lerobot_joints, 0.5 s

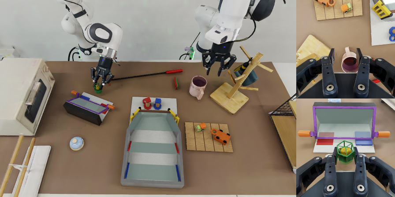R joints 65 -21 -32 -164 -96 127 135, 402 -272 70, 73 -31 -61, -39 -92 1, 36. L joints -45 -23 21 -128 13 119 -15, 484 293 271, 20 -2 -98, -16 -99 -2, 45. Camera 1060 -9 886, -58 1 -82, 1 100 1
{"right_j1.pos": 65.2, "right_j2.pos": -21.3, "right_j3.pos": -31.8, "right_j4.pos": -163.6, "right_j5.pos": -95.9, "right_j6.pos": 126.7, "right_j7.pos": 134.8, "right_grip.pos": 41, "left_j1.pos": -44.8, "left_j2.pos": -23.3, "left_j3.pos": 21.4, "left_j4.pos": -128.1, "left_j5.pos": 13.3, "left_j6.pos": 118.6, "left_j7.pos": -15.4, "left_grip.pos": 52}

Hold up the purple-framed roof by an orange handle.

{"right_j1.pos": 65.1, "right_j2.pos": -22.5, "right_j3.pos": -32.1, "right_j4.pos": -164.2, "right_j5.pos": -96.3, "right_j6.pos": 126.9, "right_j7.pos": 135.0, "right_grip.pos": 0, "left_j1.pos": -51.0, "left_j2.pos": -20.2, "left_j3.pos": 21.5, "left_j4.pos": -130.3, "left_j5.pos": 10.3, "left_j6.pos": 129.7, "left_j7.pos": -3.2, "left_grip.pos": 53}
